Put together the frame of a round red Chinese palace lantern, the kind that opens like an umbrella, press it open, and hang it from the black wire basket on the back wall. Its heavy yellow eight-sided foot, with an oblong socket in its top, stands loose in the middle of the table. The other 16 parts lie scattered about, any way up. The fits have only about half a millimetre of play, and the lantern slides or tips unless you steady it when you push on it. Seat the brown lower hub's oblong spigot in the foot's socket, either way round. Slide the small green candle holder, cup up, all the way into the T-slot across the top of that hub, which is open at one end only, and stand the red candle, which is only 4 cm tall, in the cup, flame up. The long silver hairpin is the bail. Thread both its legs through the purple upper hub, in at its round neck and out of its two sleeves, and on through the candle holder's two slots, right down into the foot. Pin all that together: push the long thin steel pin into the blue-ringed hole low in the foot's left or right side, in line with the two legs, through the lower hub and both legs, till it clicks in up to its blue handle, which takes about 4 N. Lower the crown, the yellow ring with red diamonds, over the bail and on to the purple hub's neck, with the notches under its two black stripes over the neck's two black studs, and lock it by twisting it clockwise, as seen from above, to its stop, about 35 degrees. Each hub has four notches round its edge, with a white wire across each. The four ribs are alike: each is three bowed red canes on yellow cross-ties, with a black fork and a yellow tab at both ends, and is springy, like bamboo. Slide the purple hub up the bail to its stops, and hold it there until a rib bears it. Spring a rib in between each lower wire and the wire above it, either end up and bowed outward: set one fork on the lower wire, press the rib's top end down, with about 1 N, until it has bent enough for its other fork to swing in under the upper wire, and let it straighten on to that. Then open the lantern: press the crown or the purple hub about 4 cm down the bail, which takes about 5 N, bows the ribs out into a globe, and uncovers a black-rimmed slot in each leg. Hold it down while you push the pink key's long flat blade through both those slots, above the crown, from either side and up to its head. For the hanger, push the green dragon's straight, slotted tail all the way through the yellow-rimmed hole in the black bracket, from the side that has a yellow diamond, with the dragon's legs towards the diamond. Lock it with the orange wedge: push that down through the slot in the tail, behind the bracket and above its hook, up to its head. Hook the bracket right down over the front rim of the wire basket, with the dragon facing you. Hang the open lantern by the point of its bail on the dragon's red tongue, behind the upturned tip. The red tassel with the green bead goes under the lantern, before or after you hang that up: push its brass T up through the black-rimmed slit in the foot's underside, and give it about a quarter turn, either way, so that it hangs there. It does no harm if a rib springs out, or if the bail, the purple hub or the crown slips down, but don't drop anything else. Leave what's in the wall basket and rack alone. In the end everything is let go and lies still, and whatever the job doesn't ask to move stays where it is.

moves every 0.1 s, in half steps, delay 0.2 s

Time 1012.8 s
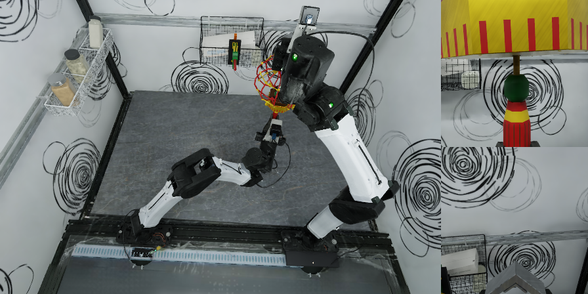C557 R551586394521497598598498478035 L551661394523462590597504477016

R503492495 L499504502
R503492495
R503492495
R503492495
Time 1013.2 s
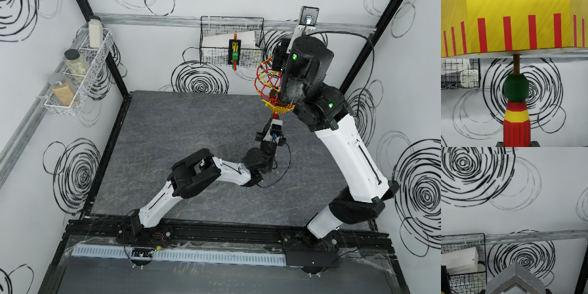C557 R551586394521497598598498478035 L552662394523463590597504477016

R502492496 L500504500
R502494496 L500508500
R501496498 L500510500
L500512500
L500516500
R496500503 L500518500
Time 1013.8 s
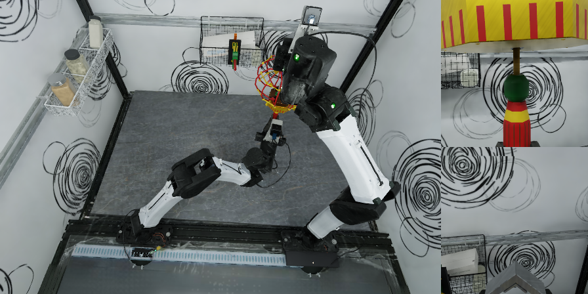C557 R552586393521496598598499479035 L552662394523463590597504477016

R496500503 L500516500
R496500503 L500516500
R496500503 L500516500
R496500503 L500516500
R496500503 L500516500
L500516500
L502514501
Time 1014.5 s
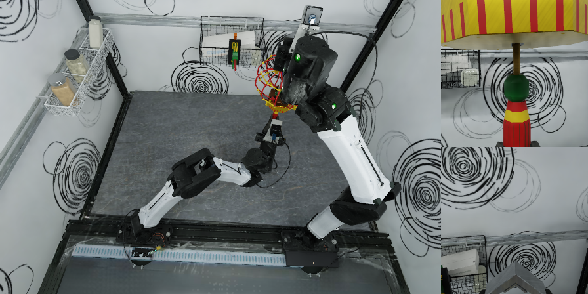C557 R551585393521496598598500479035 L551662394523463590597503477016

L504514502
R503500504 L504514502
R501500503 L504514502
L504512502
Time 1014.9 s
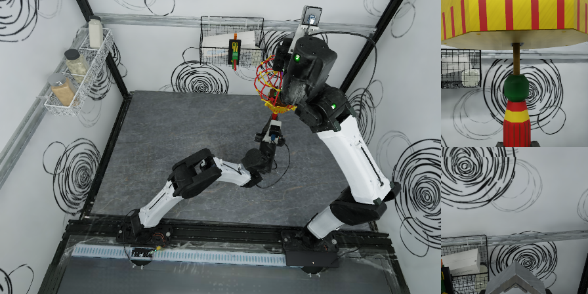C557 R551585393520496598598499480035 L551662393523462590597502476016

L503512504
L503512504
L503512504
L503510504
L503510504
L503510504
L504510502
L501508503
L502508501
R502496501 L502506501
R503496499 L502506501
R503496499 L502504501
R501496498 L502504501
R501494498 L502504501
R501494498 L502504501
R503494499 L502504501
R503494499
R501494498
R501494498
R501494498
R501494498
R501494498 L502502501499500502540
R501494498 L502502501499500502540
R501496498 L500496500501500498534
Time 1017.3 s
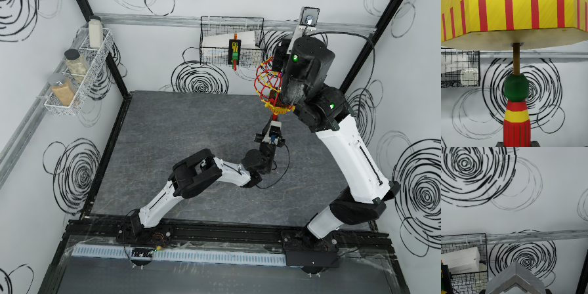C557 R551586393521497598598498479035 L551664394523463590597504477025

L492458494507502486505
R500506500 L485432490512502477500
R500506500 L485432490512502477500
R500506500 L485434490511502479500
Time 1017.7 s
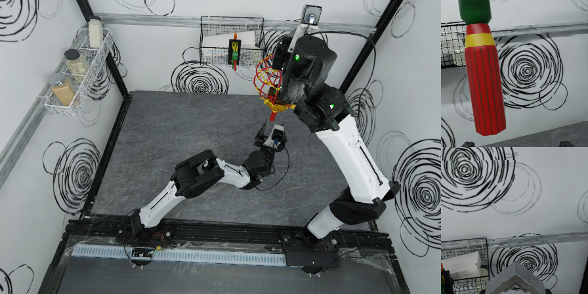C557 R551585393521495598598500479035 L553673395526470592597513477059

R498506499 L488440492510502480500
R498506499 L486458493503498486500
R500506500 L484480492495494493500
R500504500 L483506476481496497500
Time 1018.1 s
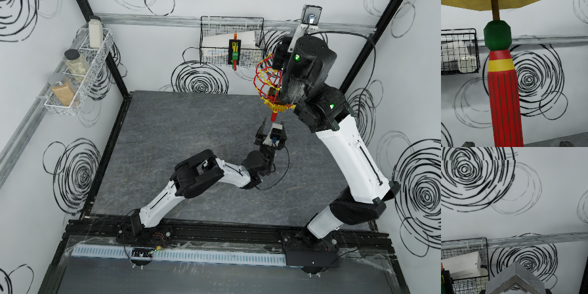C557 R551585393521495598598500479035 L552667394523465591597506477059

L486530457468498501500
L484538444460512499500
L488538433456524493500
L462534456456524489500
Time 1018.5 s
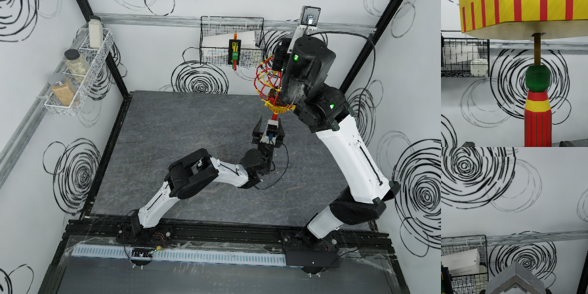C557 R551586393521496598598499479035 L547664390521472594598499478059

L440532480455520486500
L453540496463514492500
L449542503462516491500
L444548505459518492500
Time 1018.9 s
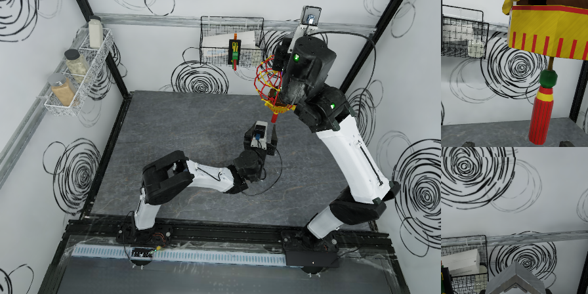C557 R551585393521496598598499479035 L539660383529485594593483468059

L453552500464516499500
L447538497463516492500
L445538494460520490500
L455552495465516498500
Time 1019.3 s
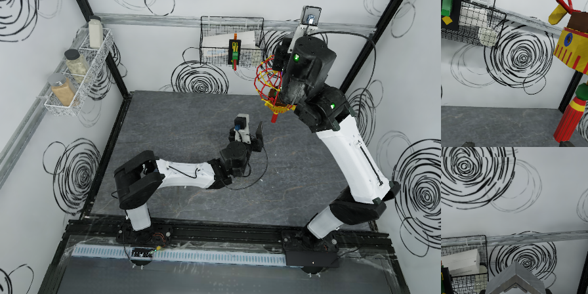C557 R551585393521496598598499479035 L529657384534494594589469466059

L446544495463518494500
L446544492459520492500
L456554493462518499500
R496488500509500509490 L448540491461518493500
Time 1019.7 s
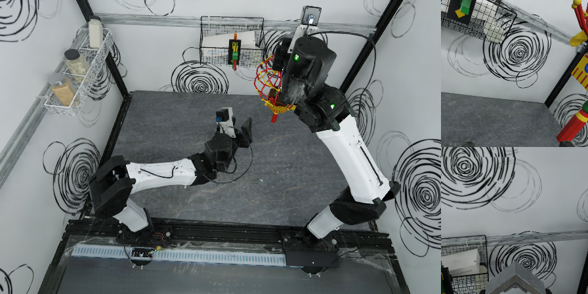C557 R551585393521496598598499479035 L519655384541503591582456464059

R491476500519500516490 L449542489458522490500
R493474501521500520490 L456550489460518495500
R474504507515496515490 L455542490463516492500
R458536512507494508490 L460540490465518493500
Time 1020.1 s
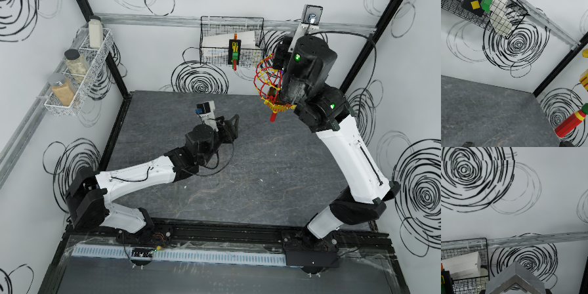C557 R551583393522493597598504479035 L507651384548509587574442465059

R443562514501490503490 L453536496464516491500
R452552511501492503490 L460532495470512493500
R454548510503492504490 L463526492471514492500
R456542507505492507490 L462524496469516491500
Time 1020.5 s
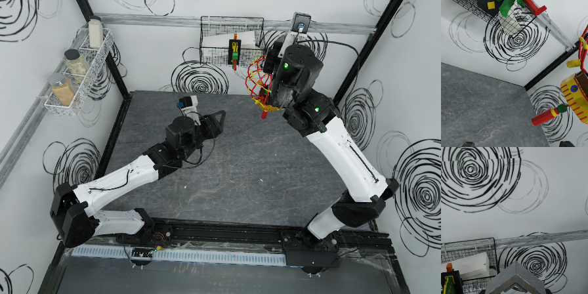C557 R544593396519494598598503481035 L498648384553513584566432469059

R452550506505490507490 L448512500469514486500
R460542504503492506490 L462504496473514486500
R460542504503492506490 L465498493476514485500
R457542505505492507490 L463500494473516486500
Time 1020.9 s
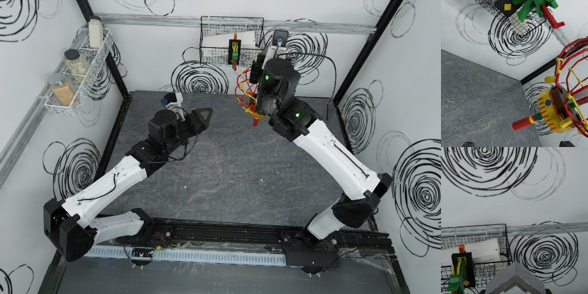C557 R536603399515496599599501485035 L488647385557517581560424474059

R448556509504490505490 L448500500472514485500
R451552508503490504490 L462500496475514487500
R449558512501490503490 L465502493474516484500
R443562515503490504490 L464502495473516484500
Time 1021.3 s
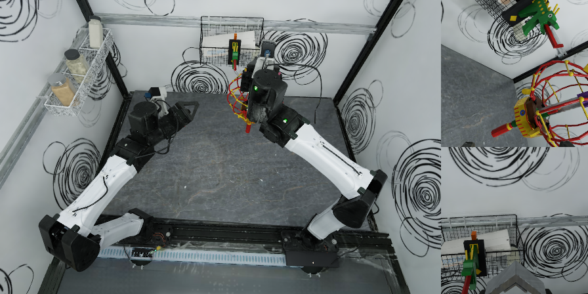C557 R530610399512496599599501488035 L478642387560518578552417479059

R433576521501490503490 L448500500471514483500
R435574521500490500490 L462502499473512486500
R434576527500488500490 L481510502478512491500
R442566529501488503490 L495520506482508495500
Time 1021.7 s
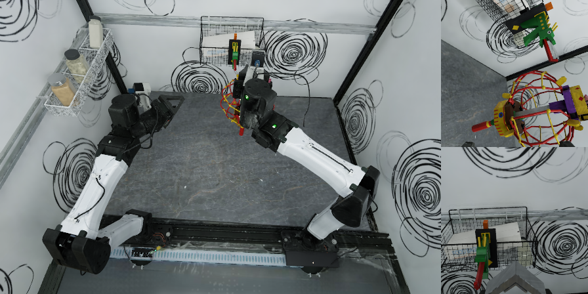C557 R524618401509496600600501492035 L467638387562517576544412484059

R451554529503490504490 L496524512486504497500
R459546531503490504490 L496522512488500498500
R470542532501492503490 L499520511489500499500
R480534526 L502520510489500499500
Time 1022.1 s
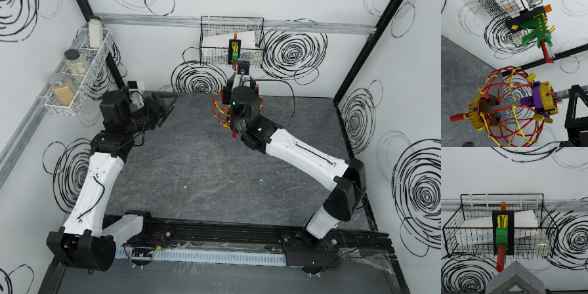C557 R517626405504497600600501496035 L466637387565518574542410486059

R486530527 L502520510491500500500
R495524527 L501518512491500500500
R497520528 L501520512491500500500
R498516526502500501490 L502518510491500500500
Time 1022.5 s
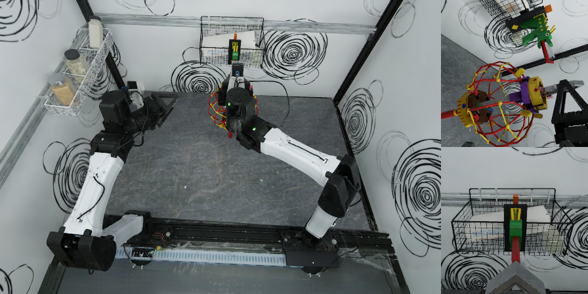C557 R514630408502498600600500498035 L466638387565519574542410486059

R495512522 L500512504
R496508521 L499504502
R499504520504502502490
R501498516
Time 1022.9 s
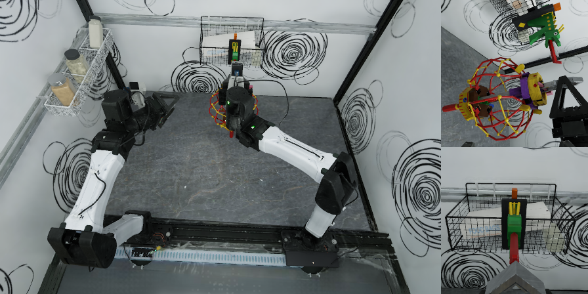C557 R515633411502499600600499498035 L466640388565522573542410490059

R500494513504502505490
R500490509506500505490
R501484507506500505490
R500484504506500505490
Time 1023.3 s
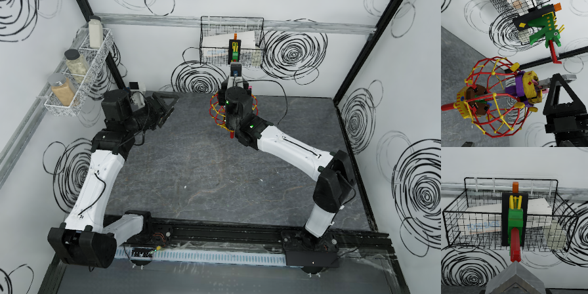C557 R515635413502500600600498498035 L466640388565522573541410490059

R500484504506500505490
R500486504506500505490
R500488504504500505490
R501492503
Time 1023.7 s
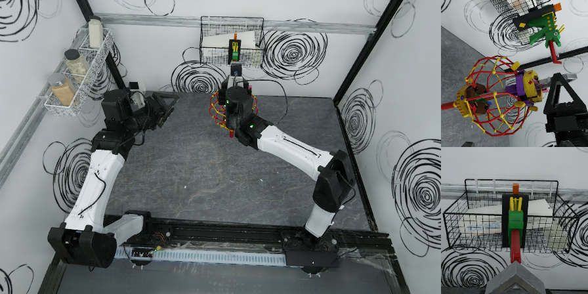C557 R515634413502499600600499498035 L466640388565522573541410490059

R500494500
hold
hold
hold
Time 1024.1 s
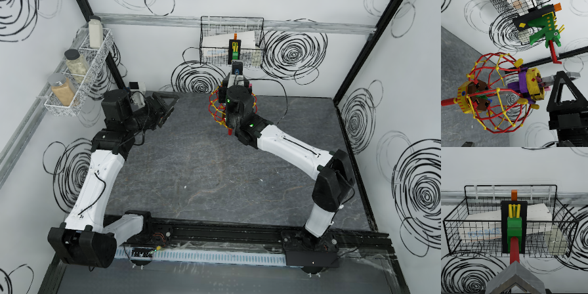C557 R515633414502497600600501498035 L466640388565522573541410490059

hold
R501502507
R501504516
R501506528
R502508535
R500510538
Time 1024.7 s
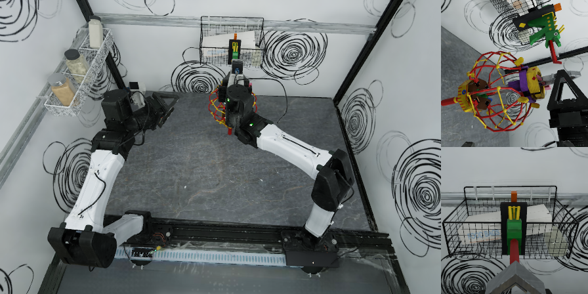C557 R515632415503497600600501497035 L466640388565522573541410490059

R499508538
R497508537
R495508536
R497510532
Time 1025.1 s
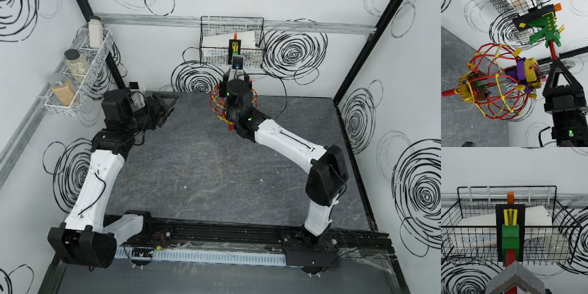C557 R516634422504497600600501496035 L466640388565522573541410490059

R495514527
R496518521
R496520516
R497520510
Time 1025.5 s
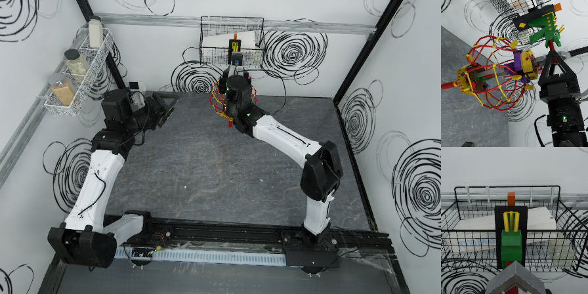C557 R516635427504498600600501496035 L466640388565522573541410490059

R497518505
R499512502
R500516500
R500526500
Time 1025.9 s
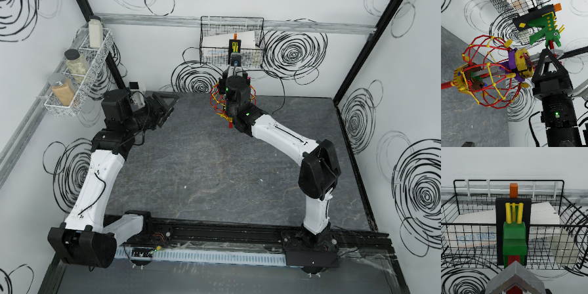C557 R515637428503498600600500497035 L466640388565522573541410490059

R500528500
R500536500
R500540500
R500540500
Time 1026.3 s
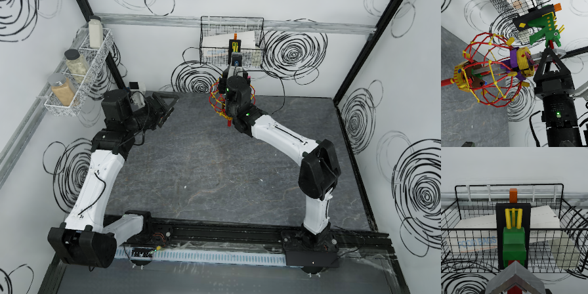C557 R515637428503496600600502497035 L466640388565522573541410490059

R500540500
R500534500
R500530500
R500528500
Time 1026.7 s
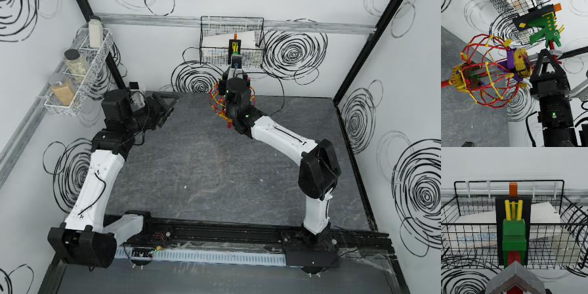C557 R515639428503497600600501497035 L466640388565522573541410490059

R500528500
R500528500
R500526500
R502520501
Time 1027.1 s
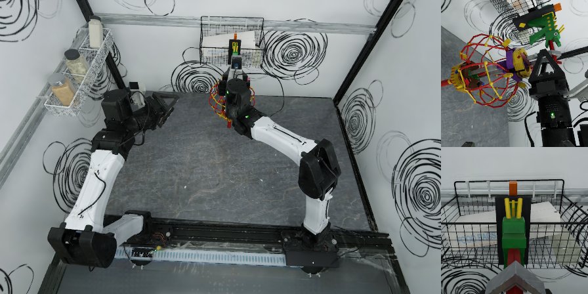C557 R515640428503496600600502497035 L466640388565522573541410490059

R500520500495500497490
R500520500494500495490
R500520500494500495490
R500518500494500495490
